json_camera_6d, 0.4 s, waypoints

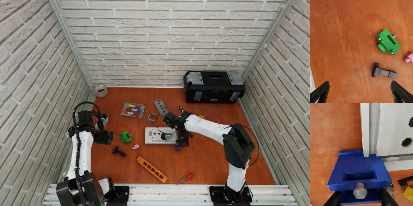R 160 224 880, 17 57 80, 5 -82 57, 53. L -281 187 823, 6 30 95, 98 15 -11, 94. Camera 895, 1 -62 -78
{"right": {"position": [0.160, 0.224, 0.880], "rotation": [-0.984, 0.056, 0.168, 0.051, -0.819, 0.571], "gripper": 0.053}, "left": {"position": [-0.281, 0.187, 0.823], "rotation": [0.173, -0.943, 0.285, 0.983, 0.148, -0.106], "gripper": 0.094}}

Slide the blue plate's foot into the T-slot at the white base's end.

{"right": {"position": [0.160, 0.213, 0.888], "rotation": [-0.985, 0.060, 0.162, 0.042, -0.828, 0.559], "gripper": 0.050}, "left": {"position": [-0.281, 0.187, 0.823], "rotation": [0.173, -0.943, 0.285, 0.983, 0.149, -0.105], "gripper": 0.094}}
